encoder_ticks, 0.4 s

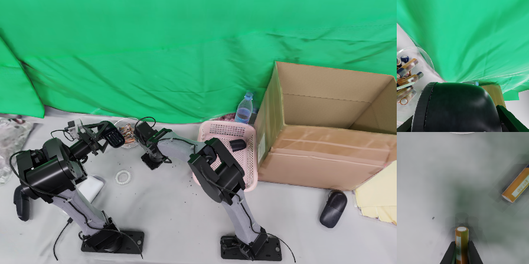R joints 50 123 89 -38 1 -1, 304 133 22, 20 22 -95, 77 -64 1, 14. L joints 38 108 32 76 76 -82, 360 307 145, 79 -62 -2, -6 -11 99, 77. Camera -109 -40 877, 55 0 -84, 4 -100 2
2612,3446,3062,1614,2055,2039,14,2477,3272,2408,2911,2910,1111,77

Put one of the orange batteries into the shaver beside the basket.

2611,3364,3150,1432,2062,2137,0,2477,3272,2408,2911,2910,1111,36
